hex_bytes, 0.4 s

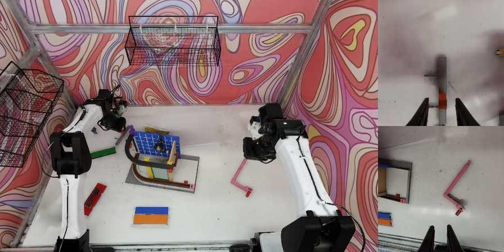R 212 652 403, -18 94 28, 98 19 0, 13. L -337 816 658, 12 95 30, 94 -1 -34, 32. Camera 872, 0 77 64, 100 0 0

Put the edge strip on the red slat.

800800800800800800D697FB8027F57EC7FF801FFF
